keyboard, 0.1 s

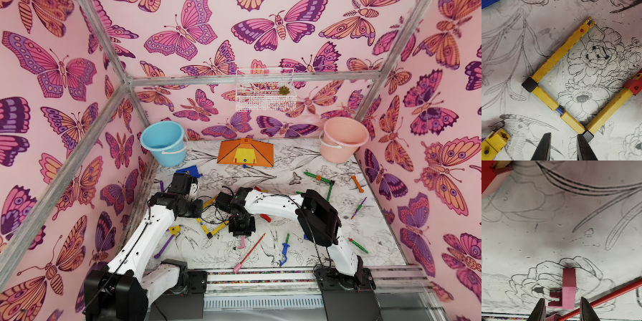R -12 830 275, -4 98 -19, 100 4 3, 26. L -193 743 350, 12 93 35, 99 -9 -11, 20. Camera 872, -1 78 63, 100 2 0

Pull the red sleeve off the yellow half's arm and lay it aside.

R> d3 r8 i1 q2 j1 L> f4 s1 k1 q3
